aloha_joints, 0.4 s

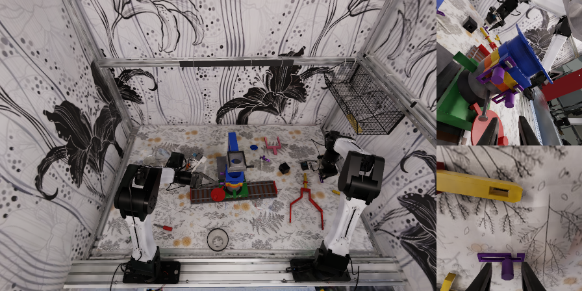R joints -16 128 97 -58 6 -102, 403 -446 25, -2 -11 -99, 100 -10 -1, 34. L joints -9 113 56 -7 84 8, 312 84 122, -13 -98 -13, -59 -3 80, 23. Camera -129 58 897, 64 0 -77, -1 -100 -1
[-0.152, 1.965, 0.974, -0.117, 1.467, 0.141, 0.25, -0.288, 2.230, 1.686, -1.018, 0.109, -1.774, 0.37]

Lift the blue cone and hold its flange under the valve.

[-0.152, 1.965, 0.974, -0.117, 1.467, 0.141, 0.25, -0.288, 2.230, 1.686, -1.014, 0.109, -1.774, 0.32]
